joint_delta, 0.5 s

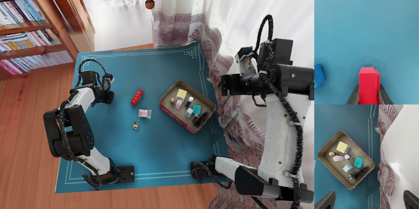R joints -12 77 97 -84 -7 -10, 273 -267 306, 46 3 -89, 1 -100 -3, 94. L joints 10 105 63 -27 13 29, 394 261 34, 37 -16 -91, -37 -93 1, 23. Camera -2 19 816, 39 -1 -92, -6 -100 -1

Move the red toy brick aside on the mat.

L377546618472398263489
